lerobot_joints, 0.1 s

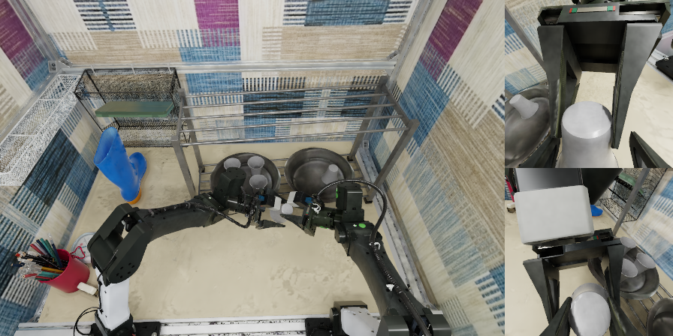R joints 0 62 38 -13 -57 -47, 279 -163 208, 43 84 -34, 90 -37 23, 36. L joints -45 114 76 12 50 38, 283 -154 179, -12 -95 -28, -94 20 -28, 68. Camera -111 -64 885, 63 0 -78, -2 -100 -1
{"right_j1.pos": -0.2, "right_j2.pos": 61.8, "right_j3.pos": 38.4, "right_j4.pos": -13.4, "right_j5.pos": -57.1, "right_j6.pos": -47.0, "right_grip.pos": 39, "left_j1.pos": -44.8, "left_j2.pos": 114.0, "left_j3.pos": 76.4, "left_j4.pos": 12.0, "left_j5.pos": 49.6, "left_j6.pos": 38.2, "left_grip.pos": 73}

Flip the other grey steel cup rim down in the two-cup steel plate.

{"right_j1.pos": -0.2, "right_j2.pos": 61.8, "right_j3.pos": 38.4, "right_j4.pos": -13.4, "right_j5.pos": -57.1, "right_j6.pos": -47.0, "right_grip.pos": 32, "left_j1.pos": -43.9, "left_j2.pos": 111.7, "left_j3.pos": 75.8, "left_j4.pos": 11.2, "left_j5.pos": 49.9, "left_j6.pos": 38.7, "left_grip.pos": 73}
